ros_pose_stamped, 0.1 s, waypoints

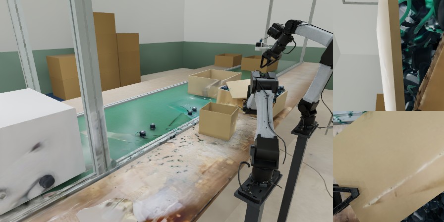R 278 -353 316, 47 2 -88, 2 -100 -1, 95. L 286 -278 147, 31 -95 2, -4 -4 -100, 37. Camera -184 967 513, 65 -67 -36, -72 -69 0
right_pose: {position: {x: 0.2784, y: -0.3534, z: 0.3155}, orientation: {x: -0.971, y: -0.006, z: -0.240, w: 0.007}}
right_gripper: {position: 0.0946}
left_pose: {position: {x: 0.2862, y: -0.2782, z: 0.1469}, orientation: {x: -0.126, y: 0.687, z: -0.709, w: 0.096}}
left_gripper: {position: 0.0373}

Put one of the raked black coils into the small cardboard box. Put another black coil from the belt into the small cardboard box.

right_pose: {position: {x: 0.2783, y: -0.3533, z: 0.3155}, orientation: {x: -0.971, y: -0.006, z: -0.240, w: 0.007}}
left_pose: {position: {x: 0.2863, y: -0.2787, z: 0.1534}, orientation: {x: -0.123, y: 0.680, z: -0.716, w: 0.100}}
left_gripper: {position: 0.0382}
